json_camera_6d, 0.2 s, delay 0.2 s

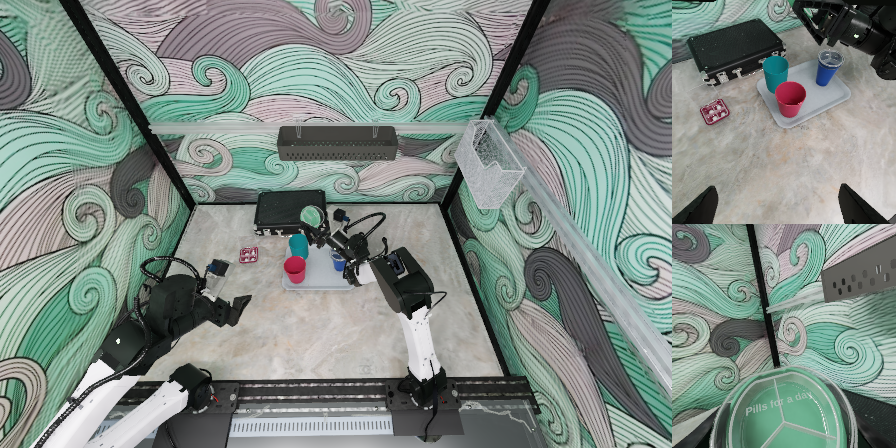R -81 -19 881, -75 -65 12, 55 -53 65, 74. L -261 173 700, 37 -16 92, 89 36 -29, 88. Camera 898, 1 -64 -77
{"right": {"position": [-0.081, -0.019, 0.881], "rotation": [0.358, -0.555, -0.751, 0.549, -0.525, 0.650], "gripper": 0.074}, "left": {"position": [-0.261, 0.173, 0.700], "rotation": [0.278, -0.920, -0.275, 0.887, 0.356, -0.294], "gripper": 0.088}}

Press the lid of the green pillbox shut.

{"right": {"position": [-0.082, 0.004, 0.904], "rotation": [0.184, -0.680, -0.710, 0.600, -0.494, 0.629], "gripper": 0.064}, "left": {"position": [-0.261, 0.173, 0.700], "rotation": [0.278, -0.920, -0.274, 0.888, 0.356, -0.292], "gripper": 0.088}}
